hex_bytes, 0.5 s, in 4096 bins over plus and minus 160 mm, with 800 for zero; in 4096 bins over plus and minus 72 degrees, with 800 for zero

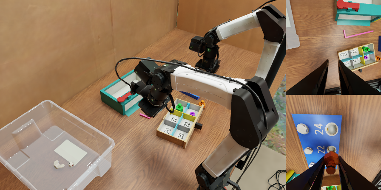R 314 714 930, 1 100 -1, 80 -1 -61, 30. L 26 603 589, -17 93 31, 69 -11 72, 24. Camera 779, 0 66 75, 100 0 0

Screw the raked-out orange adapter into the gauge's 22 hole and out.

800800800800800800FFF7125A57068AF7DF6A4BC4
